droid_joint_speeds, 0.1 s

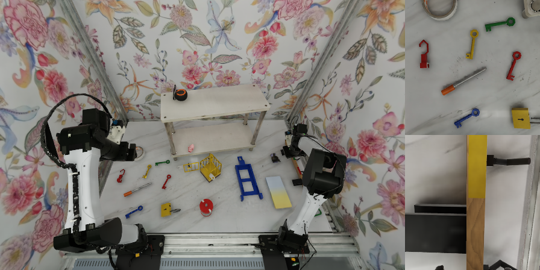R joints -17 116 82 -35 12 -23, 429 -471 46, 28 -30 -91, 2 -95 31, 41. L joints 11 81 107 -95 5 11, 254 343 318, 38 0 -93, -1 -100 0, 93. Camera -110 31 878, 64 1 -77, 0 -100 -1

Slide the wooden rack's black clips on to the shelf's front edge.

[-0.01, 0.11, 0.05, 0.01, 0.00, 0.02, 0.57, 0.00, 0.00, 0.00, 0.00, 0.00, 0.00, 0.00]
